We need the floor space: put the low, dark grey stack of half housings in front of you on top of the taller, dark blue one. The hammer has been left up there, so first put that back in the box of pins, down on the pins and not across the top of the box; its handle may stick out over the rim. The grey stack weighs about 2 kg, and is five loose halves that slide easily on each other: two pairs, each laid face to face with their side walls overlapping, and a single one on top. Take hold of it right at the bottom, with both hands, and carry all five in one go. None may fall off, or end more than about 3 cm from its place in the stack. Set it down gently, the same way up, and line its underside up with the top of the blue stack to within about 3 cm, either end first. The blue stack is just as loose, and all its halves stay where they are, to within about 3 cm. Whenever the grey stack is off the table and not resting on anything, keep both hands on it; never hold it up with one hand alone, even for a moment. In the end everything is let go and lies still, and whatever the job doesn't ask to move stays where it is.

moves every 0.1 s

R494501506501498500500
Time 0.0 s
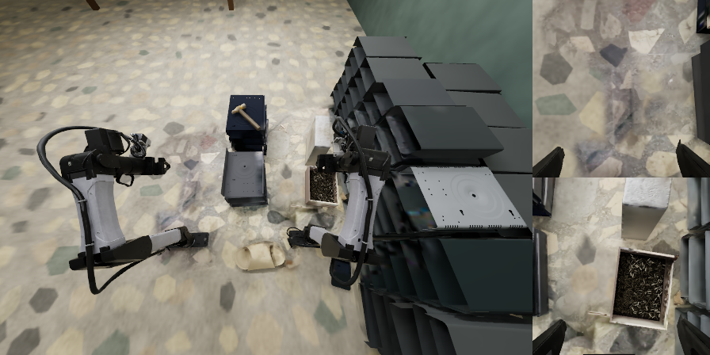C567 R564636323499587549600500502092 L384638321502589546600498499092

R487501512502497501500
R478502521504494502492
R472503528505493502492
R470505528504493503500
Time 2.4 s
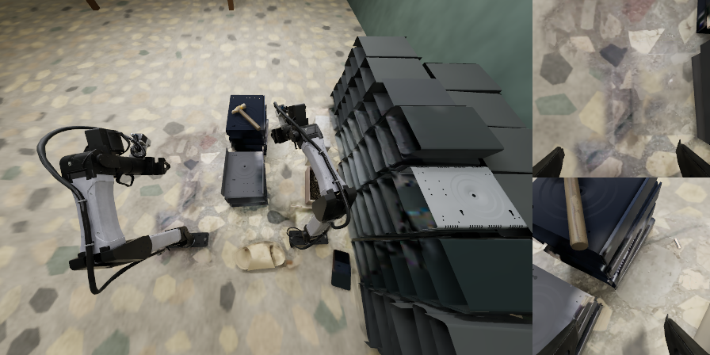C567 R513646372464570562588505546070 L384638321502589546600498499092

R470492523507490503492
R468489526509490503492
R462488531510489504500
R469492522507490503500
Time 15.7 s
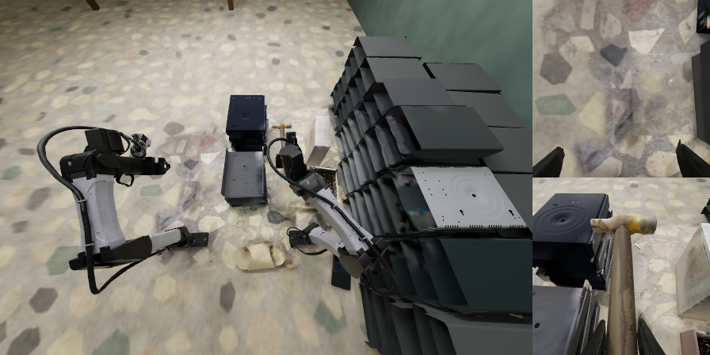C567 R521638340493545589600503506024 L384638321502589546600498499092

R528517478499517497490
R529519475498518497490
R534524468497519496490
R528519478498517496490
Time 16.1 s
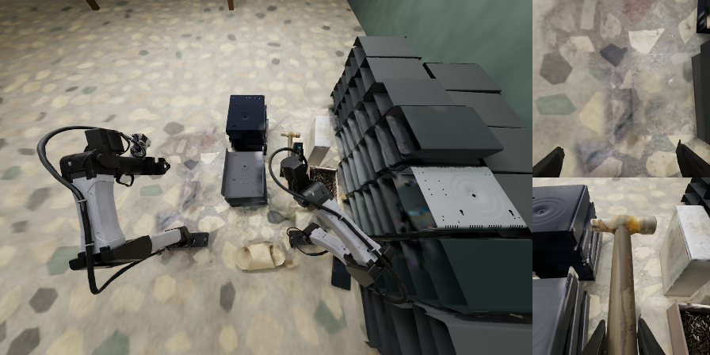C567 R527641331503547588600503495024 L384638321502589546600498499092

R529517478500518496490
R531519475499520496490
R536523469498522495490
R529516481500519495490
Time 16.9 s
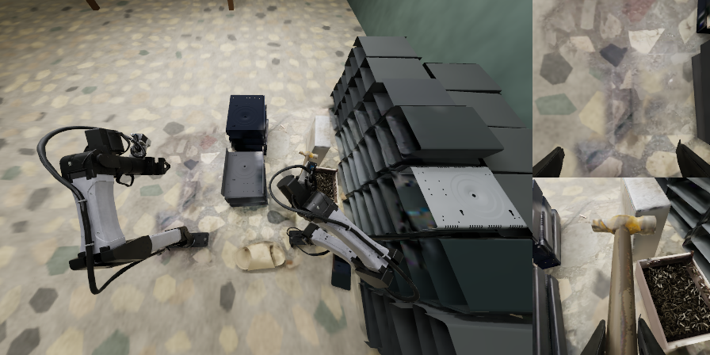C567 R540650313525556579594505467024 L384638321502589546600498499092

R523520500501527496490
R523527502498529495490
R520526505498530497490
R520523507499530498490
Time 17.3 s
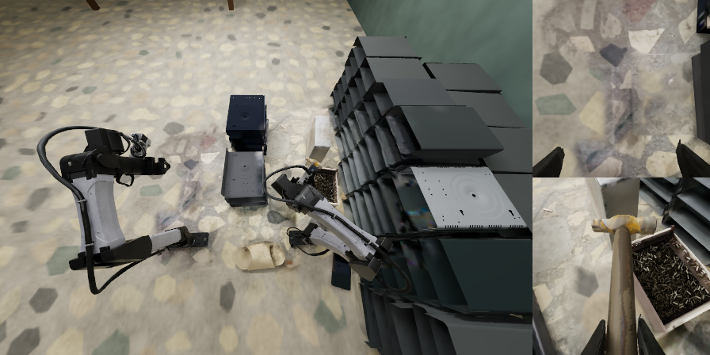C567 R543658312540562568585503447024 L384638321502589546600498499092

R520522507499530498490
R519521508499529498490
R519522507498528497490
R519523506497527496490
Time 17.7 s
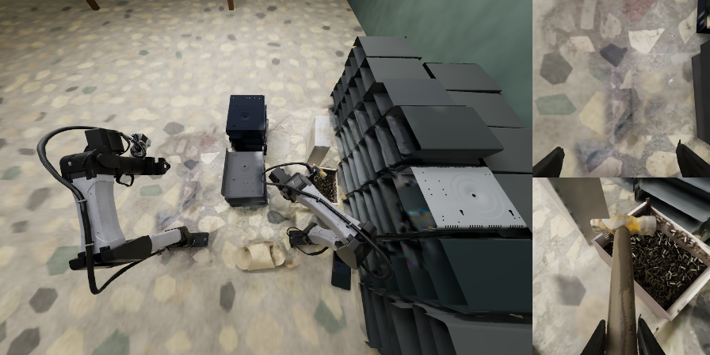C567 R546668313553570547563505422024 L384638321502589546600498499092

R518524504496526495490
R517525503496524494490
R516526502496522494490
R515524500496517493490
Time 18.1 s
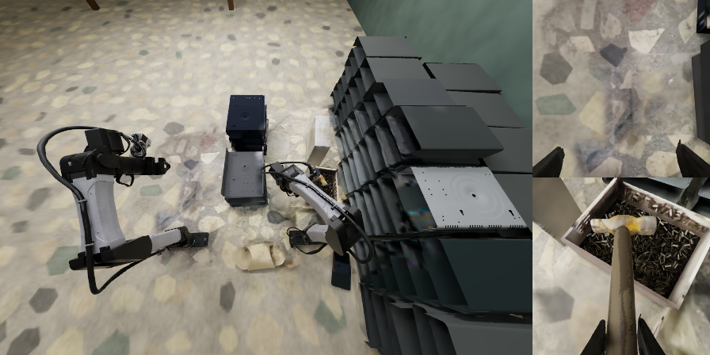C567 R547676314558575531543504410024 L384638321502589546600498499092

R514521500497512492490
R513518500498507491490
R514513499497504489490
R517514496495502487490
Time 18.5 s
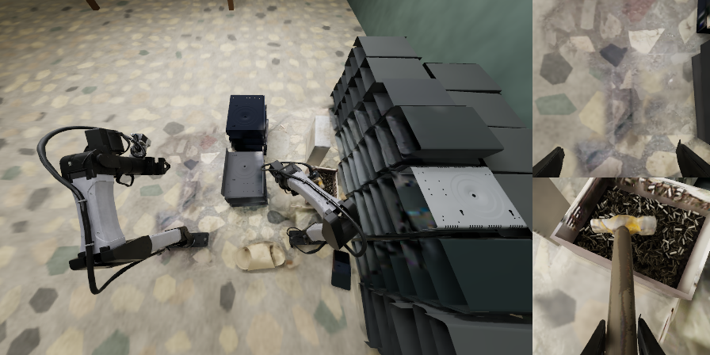C567 R545680315556578526532508406024 L384638321502589546600498499092

R519515495494501486490
R520517494493500485490
R520517492493499485490
R520515492493499485490
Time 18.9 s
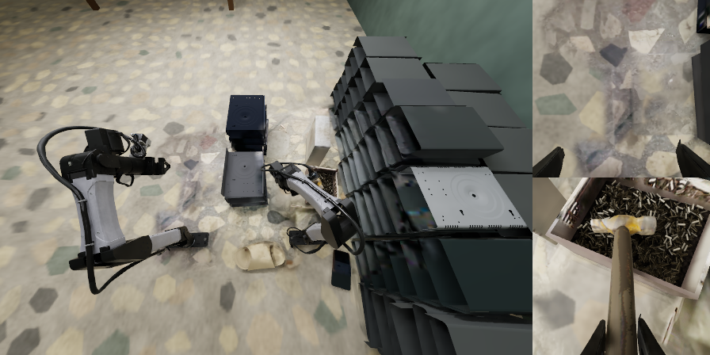C567 R545683316556579526531509405024 L384638321502589546600498499092

R520514492493499485490
R520516492493499485490
R520515492492499485490
R519514491492499486490
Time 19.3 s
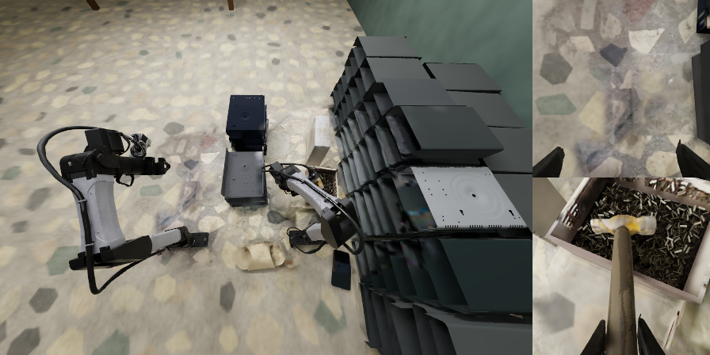C567 R546684316557578527531509405024 L384638321502589546600498499092

R518513491491499487490
R517513490491499487490
R517513490491499487490
R517513490491499487490
R517513490491499487490
R517513490491499487490
R517513490491499487490
R517513490491499487490
R517513490491499487490
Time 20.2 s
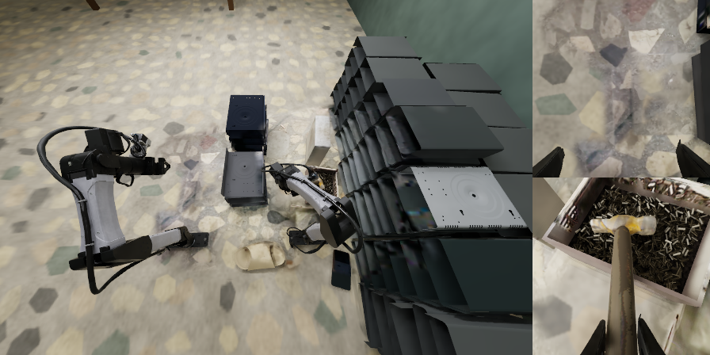C567 R547684316559577526531508405024 L384638321502589546600498499092

R514511492492499489490
R508507494494499493490
R504504495496499497490
R502503495497500498490
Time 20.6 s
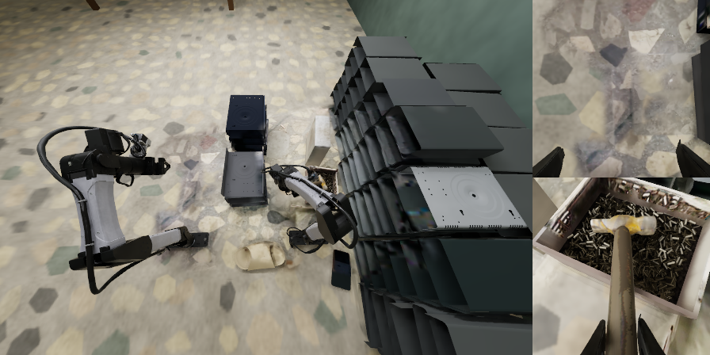C567 R549686315565573524532503405024 L384638321502589546600498499092

R502503495497500498490
R502503495497500498490
R502503495497499498490
R502503495497500498490
R502503495497500498490
R502503496497500499490
R502502496497500499490
R502502496497499499490
R502502496497500499490
R502503496497500499490
R502502496497500499490
R501502496497500499514
R501502497
R500500498498500499515
R499499498499499500500
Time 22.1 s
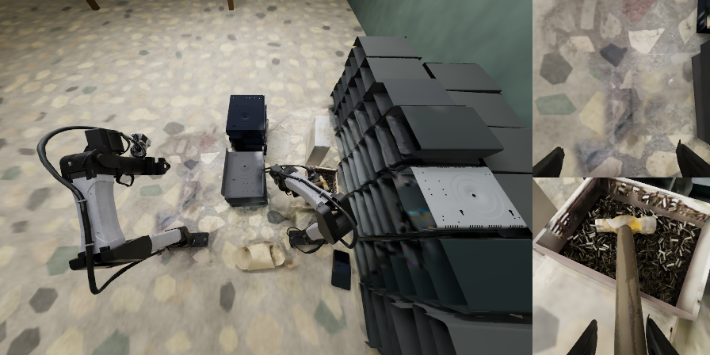C567 R550686315565572524532502405039 L384638321502589546600498499092

R494491498499497500506 L501501499
R490484497498495501505 L501501499
R484475495498492501507 L506506495501501500492
R478470495500488502505 L511510491503502500492
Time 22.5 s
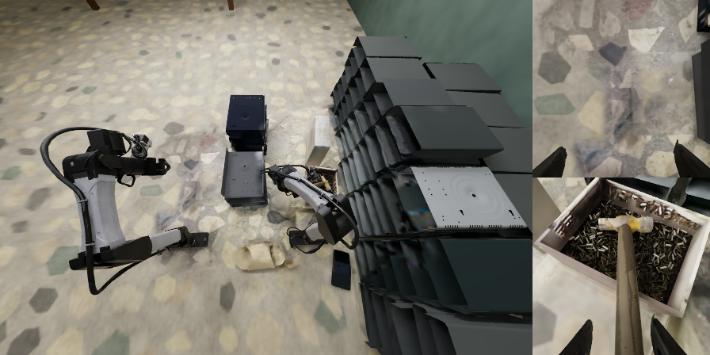C567 R548682314566571525537498407048 L385640321502589545600498498086

R476475491501484502506 L520515484505504499491
R477482489502481501500 L525515478508505499494
R484489490501486501500 L520511481506504499500
R488496487500485499500 L520513482506504499494
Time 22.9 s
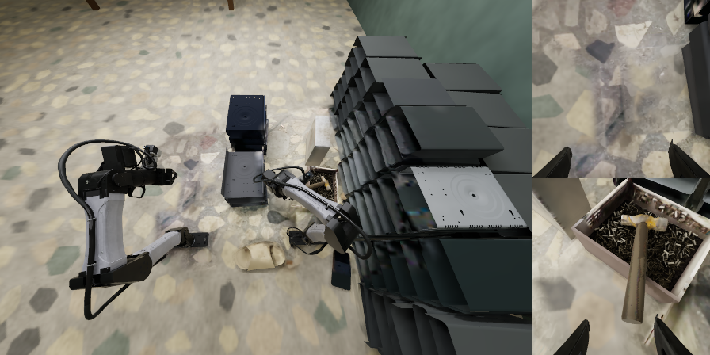C567 R542676312560571538551503414052 L392645315505587550600498493079

R489501483499484497500 L523517483506505499494
R488502483499484497500 L523519481505505499500
R488501484500483497507 L522518480506504499494
R487502484501482497507 L523519480507503498494
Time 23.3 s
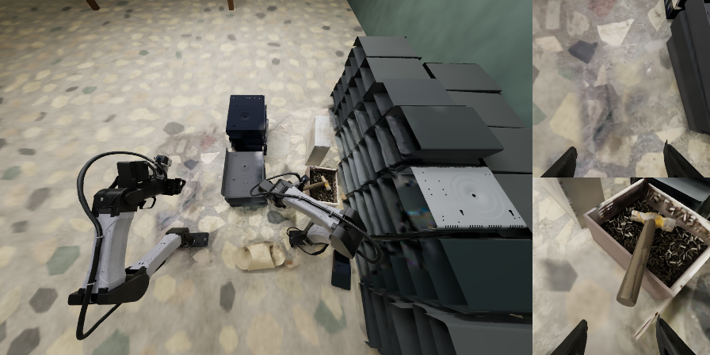C567 R538676307555568549566501425057 L401652309511583555599497484069

R488502485501483498500 L520519481506502498500
R487502485501483498505 L520519481506502499500
R487502484501482497505 L521521482507502499500
R488502485501484498500 L517520484506500499500
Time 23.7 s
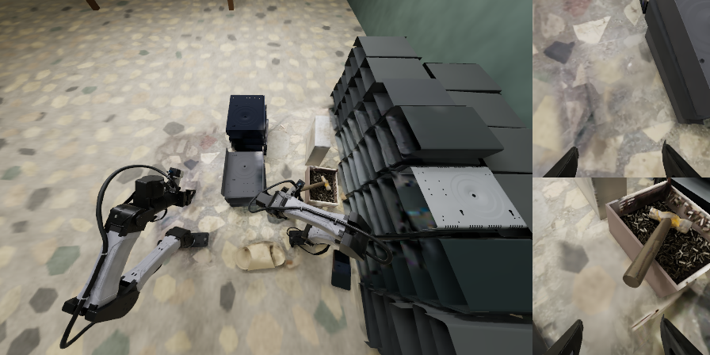C567 R534677303547565559578501437063 L410658303518579559597497475068

R487503486501484498500 L516521485506498499500
R485504485501483498500 L517521486508497498500
R487505486501484497500 L514521489507495499500
R487508487502484498500 L512521492509492498500
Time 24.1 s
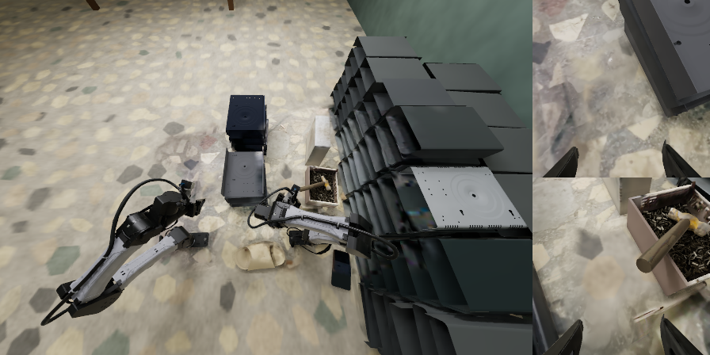C567 R529678299536562570589500454063 L420667296524574562594497467068

R485511487503483498500 L514522494511491497500
R486511488502484498500 L511520495510490497500
R485513489502483497500 L510519497512488496500
R484515489503482498500 L513519498513488495500
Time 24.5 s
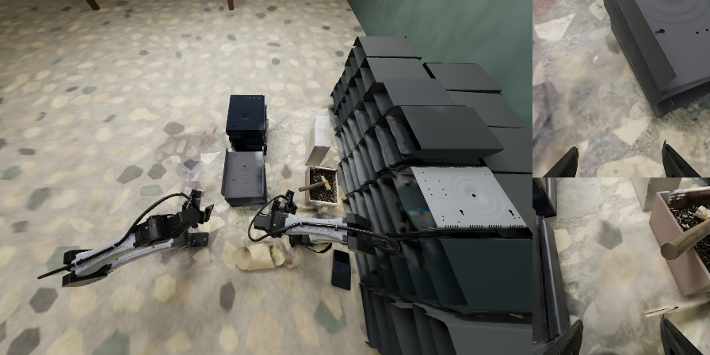C567 R523682296522559578596503471063 L428676291526569568594498465068

R486514490503484497500 L512519499512489496500
R487514489503483496500 L513519499513489495500
R484515489504482496500 L517520498514491494500
R487514490503483495500 L515518498513492495500
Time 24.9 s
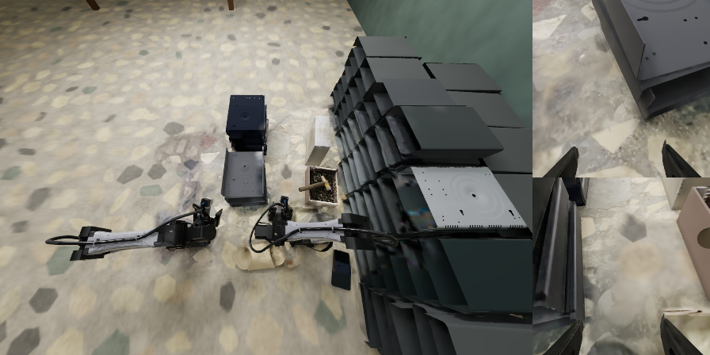C567 R517687293507555583599504489063 L436685288525562574595500468068

R486515490504483495500 L514520500513492495500
R483518489505481495500 L518520500513493494500
R488515491504484494500 L512516501511494496500
R490518495505485492500 L510516504511495497500
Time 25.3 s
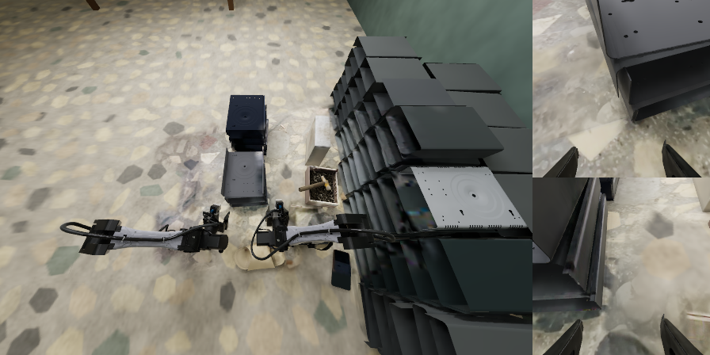C567 R511692291492550586600507505063 L443694286524554580596500472068

R487520497505486493500 L512514505510495496500
R490520497505486491500 L509514505510496499500
R494519499505488489500 L505511506508497500500
R495518500504490490500 L504506506507498500500
